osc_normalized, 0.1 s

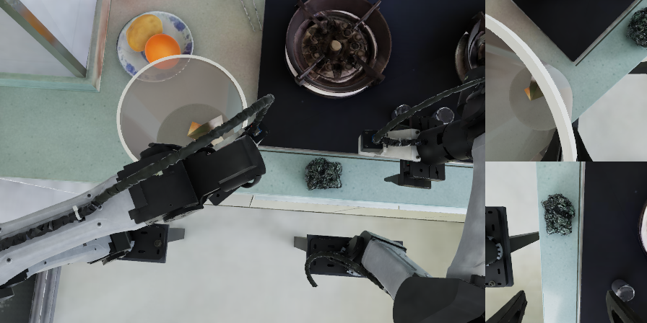R 193 -272 168, -1 29 -96, 100 0 -1, 80. L 164 36 169, 38 -16 -91, -70 -70 -17, 12. Camera 49 -9 816, 18 1 -98, 7 -100 0

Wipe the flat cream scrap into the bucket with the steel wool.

[0.000, 0.000, 0.000, 0.000, 0.000, 0.000, -0.72, 0.000, 0.000, 0.000, 0.000, 0.000, 0.000, 1.00]
